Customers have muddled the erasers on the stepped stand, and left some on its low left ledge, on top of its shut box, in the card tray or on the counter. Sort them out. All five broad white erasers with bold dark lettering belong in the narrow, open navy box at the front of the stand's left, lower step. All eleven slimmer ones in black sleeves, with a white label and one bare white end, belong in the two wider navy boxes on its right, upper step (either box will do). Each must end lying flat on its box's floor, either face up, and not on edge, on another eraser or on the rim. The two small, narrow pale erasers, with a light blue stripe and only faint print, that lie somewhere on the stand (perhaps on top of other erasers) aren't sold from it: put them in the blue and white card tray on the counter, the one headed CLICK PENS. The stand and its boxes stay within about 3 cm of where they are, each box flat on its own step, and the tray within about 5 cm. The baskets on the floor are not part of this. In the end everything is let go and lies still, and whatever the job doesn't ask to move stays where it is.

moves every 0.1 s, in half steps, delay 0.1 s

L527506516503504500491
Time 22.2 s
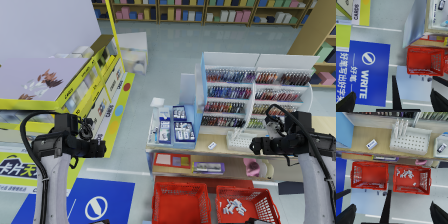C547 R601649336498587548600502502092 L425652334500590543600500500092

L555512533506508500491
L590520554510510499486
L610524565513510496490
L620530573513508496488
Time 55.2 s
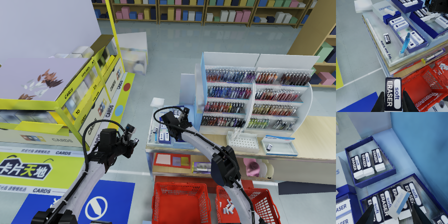C547 R526692402530558576589511456046 L460679361541563567585501447020

R516502507
R511502503
R504502501
hold
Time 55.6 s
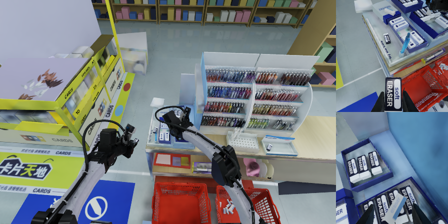C547 R528691403531558575588511454046 L460679361541563567585501447020

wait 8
R501504499
hold
hold
hold
hold
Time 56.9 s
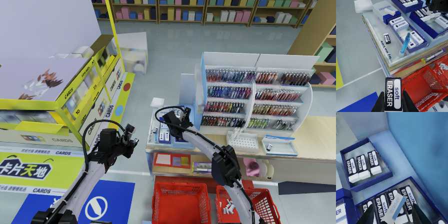C547 R528692403532558575588511454046 L460679361541563567585501447020

R499510499499500499500
R497520500496500499500
R497528500
R497534500494500497500
R497526500
R497520500
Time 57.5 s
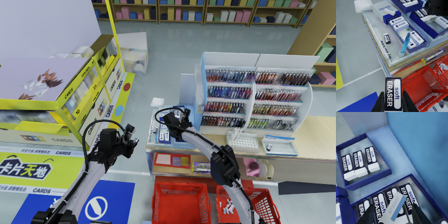C547 R528696403533559574588509454046 L460679361541563567585501447020

R497514500
R497508500
R497508500
R497508500
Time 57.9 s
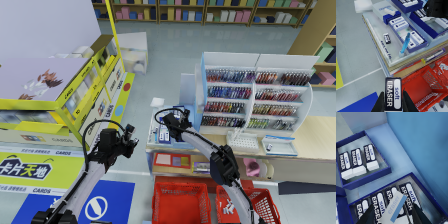C547 R528697403533559574588508454046 L460679361541563567585501447020

R497508500
R497508500
R497506500
hold
hold
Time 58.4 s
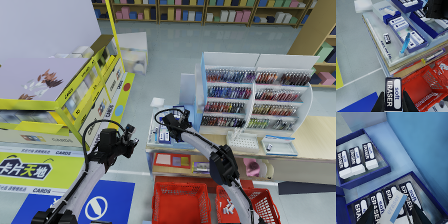C547 R528698403533560573588508454046 L460679361541563567585501447020

hold
hold
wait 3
R500498500500500500463
R500498500500500500463
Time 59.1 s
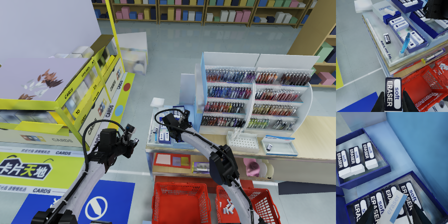C547 R528698403533560573588508454035 L460679361541563567585501447020

R500498500500500500484
R497498500499500501493
R497498500500498500493
R499496501500498500493
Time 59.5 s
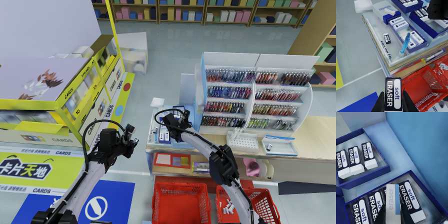C547 R528698403533560573588507454017 L460679361541563567585501447020

R499496501
hold
R500466500504500504490
R500436500510500507490
R501408499514500511490
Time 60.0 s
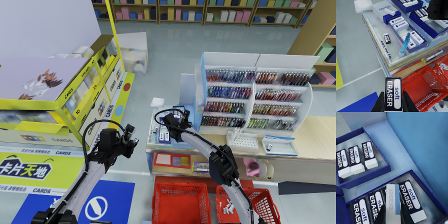C547 R528698403533560573588508454017 L460679361541563567585501447020

R504382496518500513490
R506372494520500514490
R507376493520500514490
R494416460513496507490
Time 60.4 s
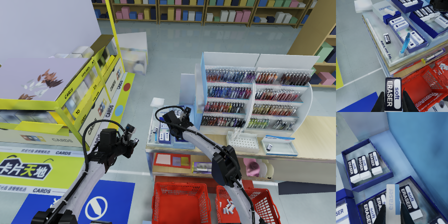C547 R528690403531558576588513454016 L460679361541563567585501447020

R485452428507494501490
R492482387499490496490
R496492360499488493490
R522492352499486493490
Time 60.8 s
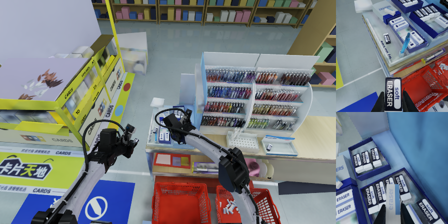C547 R527687391527558577590512459016 L460679361541563567585501447020

R543486356501488496490
R585488384500490497490
R612494408499490496490
R635502442496488496490
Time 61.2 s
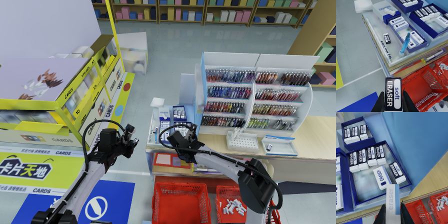C547 R534689369523559577593509465016 L460679361541563567585501447020

R649510468493486493490
R653516484489482491490
R647522484486478489490
R639522486486474489490
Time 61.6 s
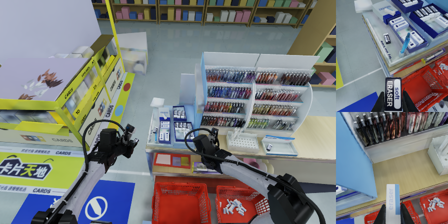C547 R560690365522560577594509466016 L460679361541563567585501447020

R633522486487472490490
R629524488486470491490
R624524489487468493490
R620524490489466494490
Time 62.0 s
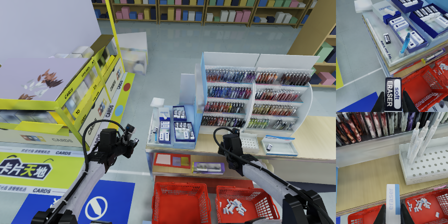C547 R587693365521564574595504469016 L460679361541563567585501447020

R616522492489464494490
R615518493490464496490
R613518498492462497490
R612512507493462496490
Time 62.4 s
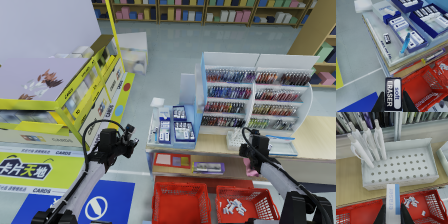C547 R613698363518570570597501474016 L460679361541563567585501447020

R613496515496462496490
R614488522499464496490
R619484526499466496490
R619492537500466494490
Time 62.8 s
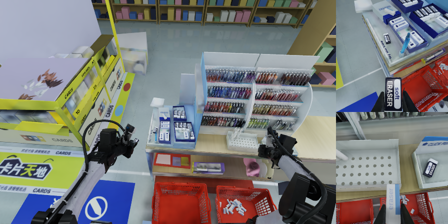C547 R637700364512574566598500483016 L460679361541563567585501447020

R617500547501468496490
R616512554501470496490
R614520556500472494490
R600520550500474494490
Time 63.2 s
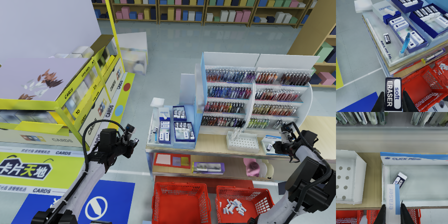C547 R660704371506577563600499492016 L460679361541563567585501447020

R585520543503478494490
R548516528504482496490
R517514517504486499490
R497514508503490503490
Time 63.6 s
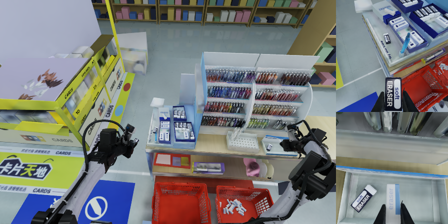C547 R674709377503578562600497499016 L460679361541563567585501447020

R496512507501492504490
R496514507501494504490
R494514506501494504490
R494514506501494504490
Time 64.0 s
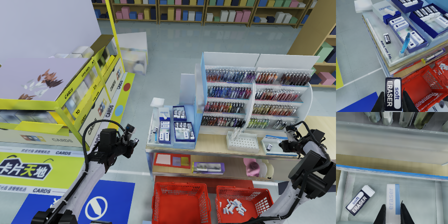C547 R674713377501579561600497501016 L460679361541563567585501447020

R496514504503496503490
R497508506504496504490
R496502504504496504490
R493502504504496504490
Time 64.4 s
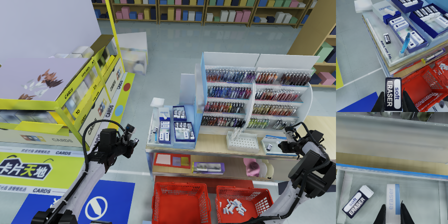C547 R674715377501579561600498501016 L460679361541563567585501447020

R496498504503496503490
R496498504503496503490
R496498504504496501490
R496496504504496501490
R497496503
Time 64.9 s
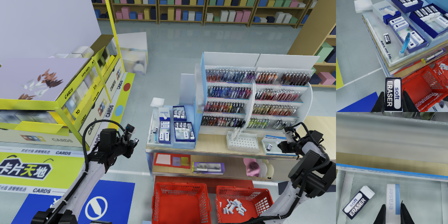C547 R674715377499579561600499502016 L460679361541563567585501447020

hold
hold
hold
hold
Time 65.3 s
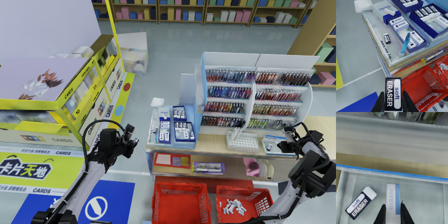C547 R673715378498578562600499504016 L460679361541563567585501447020

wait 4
R501514499497500500490 L528500511499492499490
R503526497 L555502521497486497490
R504530499496500501490 L595504538494474497490
R501532496494502503490 L613504554492462497490
R501522496 L619500565492450497490
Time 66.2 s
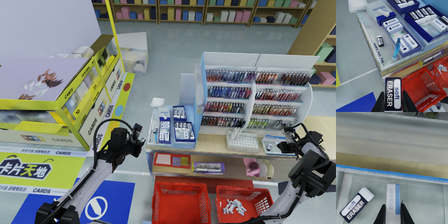C547 R674717378498579562600499504016 L472681363539565566586499450020

R500510497 L613500571492442497490
R501506499 L607502574493438496490
R501506499 L607508574494436497490
R501506499 L606510575494436497490
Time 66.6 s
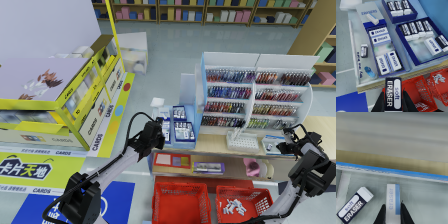C547 R674719378498579561600500504016 L495682372526569567594497467020

R501506499 L609512575496438496490
R501504499497502500514 L593516568500442494490
R501502499499502499513 L579522560503446494490
R501500499499500499509 L544524538503460497490
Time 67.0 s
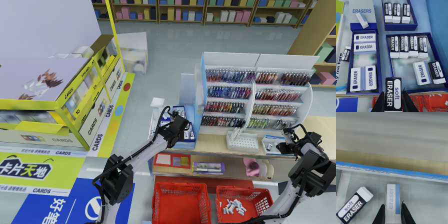C547 R674719378498579561600500504023 L514686382508574566600497492020

L518522524504474499490
R501468501503500494500 L501520513504484501490
R506436506507500490500 L500520508503490503490
R504406504513500487500 L501526507501494504490
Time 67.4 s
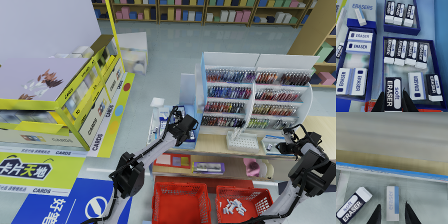C547 R674719378498579561600500503028 L518689386501574567600495504020

R504376504516500484500 L503532506500494506490
R500372500516500484500 L503532506499496507490
R494388494511500489500 L504534507500496508490
R484428499506510494500 L503524506501496507490
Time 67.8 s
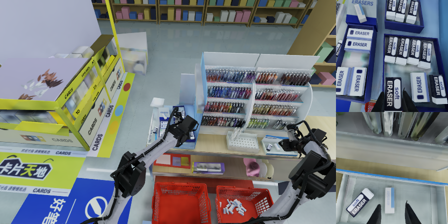C547 R675708378502576565600494503028 L518692386500575566600496505020

R477456503500518500500 L503516506503496506490
R470472501499534504508 L504508504
R458480503496542507508 L503508503
R453484498494550511506 L504508504
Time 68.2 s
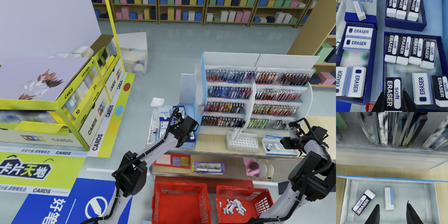C547 R674704378509576564600494494033 L518694386499576565600497505020

R459484493496554510500 L504508504
R466484489496558510500 L504508501
R466486486494558508500 L503506500
R468488487494560508500
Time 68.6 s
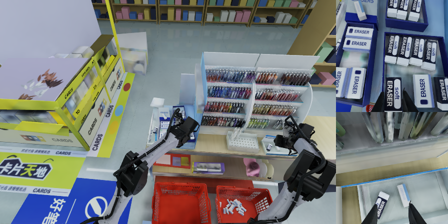C547 R667706379519580557596499471037 L518695387497575566600499506020

R469492486496560507500
R476494484497554506493
R479498482497548506493
R489500483497534503491
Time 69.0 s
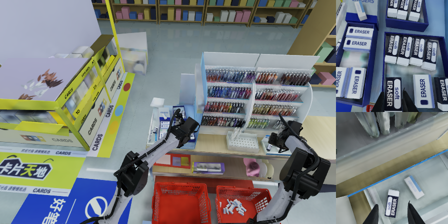C547 R663708379528582549585501448032 L518695387496575566600499507020

R492506486497522503495
R492512486496512501500
R490520490494508503500
R487526490493504501500
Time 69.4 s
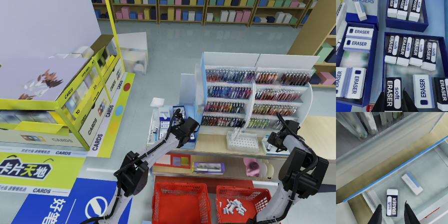C547 R663709378533583546579502439026 L518695387496575566600499507020

R489532491493502501500
R487534493492502503500
R487536493492502503500
R487530493493502501500
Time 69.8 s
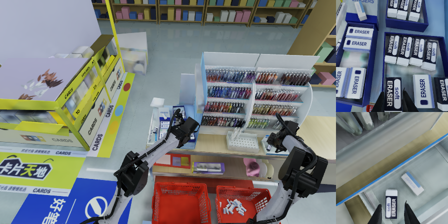C547 R663711378532584544579502438026 L518695387496575566600499507020

R487518493
R487512493
R487512493
R487512493
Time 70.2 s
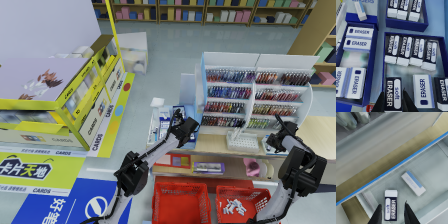C547 R663713378532584544579502438026 L518695387496575566600499507020

R487512493
R489510494
R493504496
hold
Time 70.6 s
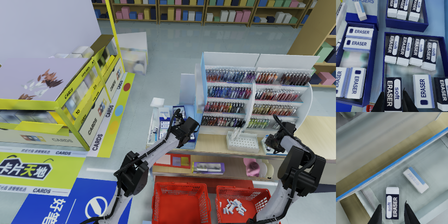C547 R662715377532585542578501438026 L518695387496575566600499507020

hold
R501494501
R500494503
R500494503
R499494501
R499494501
R501494501
R501494501
R501494501
R501494501
R501496501
R501496501
R501496501
R501496501
R500496500
R501496501
R501502501 L500508500
R500508503499498501500 L499514501499500501490
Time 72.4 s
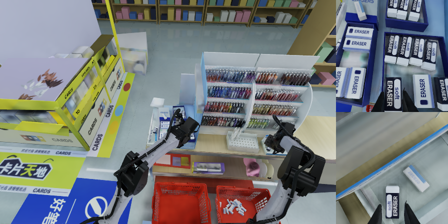C547 R661715377532585541578501438026 L518694387496575567600499507020

R499514501 L496524499496500504490
R499520501 L494530497494500506490
R499520501 L494526497494500506490
R499522499 L494518497
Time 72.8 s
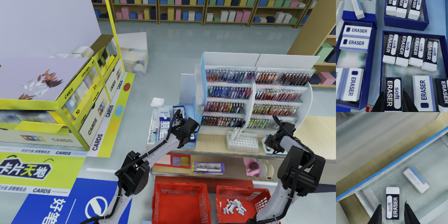C547 R662715377533585542578501438026 L519697387496575566600500507020

R497522497 L494512497
R497522497 L494508497
R497530497496500504500 L494506497
R497538497493500504500 L494506497
R497542497493500504500 L494506497
R497544497493500504500 L496506496
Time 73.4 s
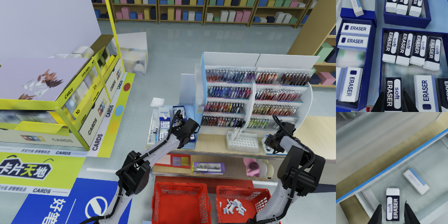C547 R662715377533585542578501438026 L519698387496575566600500506020

R497534497496500504500 L496506496
R497528497496498504500 L497506497
R496528496496500504500 L497506497
R496528496496500504500 L497506497
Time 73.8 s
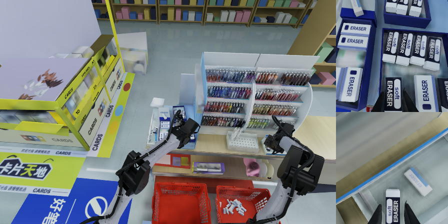C547 R662717378532585542578501438026 L519698387496575566600500506020

R496528496494498503500 L497506497
R496528496493498504500 L497504497
R496524496496500504500 L497504497
R497514497 L499504499
R499504499 L499504499
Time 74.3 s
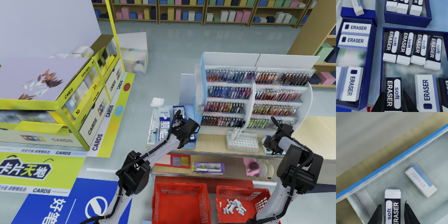C547 R662720377531586540578500438026 L518698387495576565600501506020

hold
hold
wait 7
R499502499499500501485 L500500500500498500514
R499502499499500501485 L500500500500500500513
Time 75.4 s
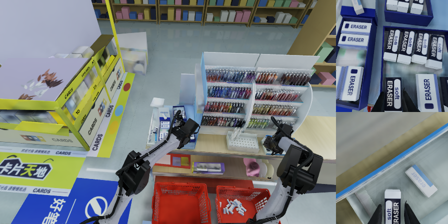C547 R662720377531586540578500438023 L518699387495576565600501506022

R500502500500500500492 L499500501500498500509
R500502500500500500492
R503468503504500496492 L501468501506498494500
R506434509511500492490 L501436501510500490500
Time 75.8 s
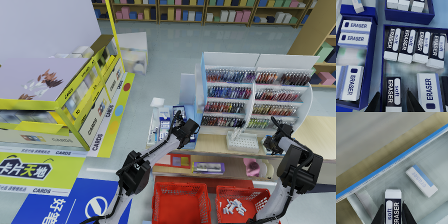C547 R662720377531586540578501438020 L518699386495576565600502506031

R506404509516500490490 L499408501514500486500
R504376507521500487490 L496380499518500485500
R503372506521500487490 L496372496520500483500
R500388500517500489490 L496380496517500483500
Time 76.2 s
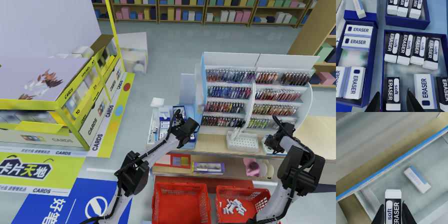C547 R662713377533584543578501438020 L518694386497575567600499506031

R468416490511492492490 L499414499514512489512
R439432484510484493490 L504440501511524492512
R397432473511472494490 L511454500510540493518
R370424471516462493490 L513458501509552494513
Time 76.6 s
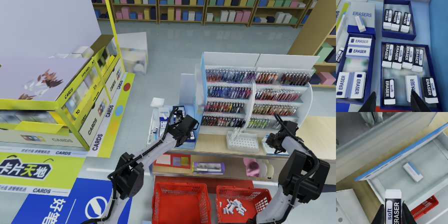C547 R656706374532583546580502440020 L519687387504571571600494500044

R357428473517456492490 L514456500510560496518
R353436474517454492490 L520454497510566496513
R353444474516454493490 L525456494510568499510
R353444474516454493490 L530456493511570497505
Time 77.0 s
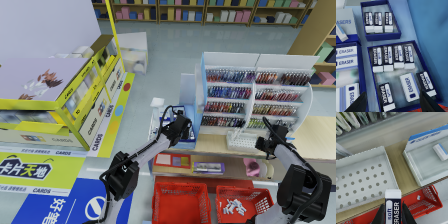C547 R633700367522581555591503458020 L521688388523570568596494474065

R354438475516456493490 L530454493513570496500
R354436475517456494490 L531452492513572493500
R356438471514458494490 L531450492513572493500
R356444466513458496490 L531454492513572493500
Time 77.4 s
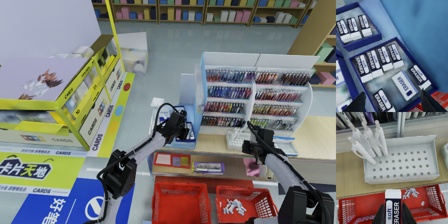C547 R608693363509577563598504481020 L524689388542569559584495446067

R356444466514460494490 L535456493514572492496
R360446464514462494490 L538462496514572492500
R363446464513464496490 L537478497513574493494
R369448464513468496490 L535486496513574493500
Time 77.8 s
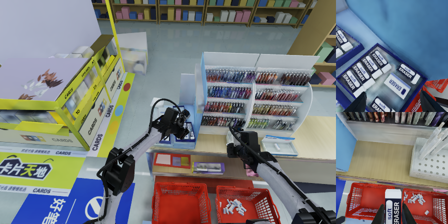C547 R582687358492575566600503508020 L527687388559568544563496422065

R388450470513474496490 L531488497513566490494
R405444478514478497490 L530486496514560489495
R449446494516490499490 L524484496513544487500
R479444507516500501490 L518484499510528487500
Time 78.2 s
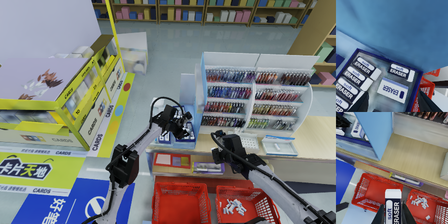C547 R562686351481576563596502527020 L530692387568568525538496408059

R499450510516504501490 L511486500507516490500
R500452511516504501490 L510488504503510492500
R499454510516502501490 L507490507503508492500
R499454510514502503490 L507494507501506493500
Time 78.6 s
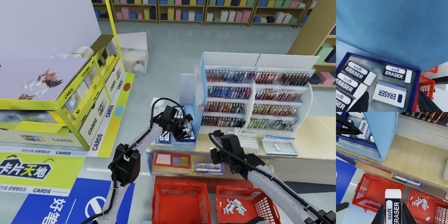C547 R561685351481575563596501527020 L531695387571568521531497405059

R499458510513502501490 L506492506501506493500
R499470507510502501490 L504490507501504493500
R500488503 L504482507503504492500
L504476507503504492500
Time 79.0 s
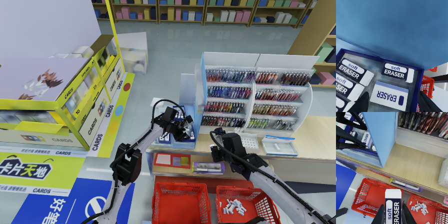C547 R561679352481571568596500526020 L531698386570569519530495405059

L504474507504504490500
L504474507504504490500
L504474507503504492500
L504474507503504492500
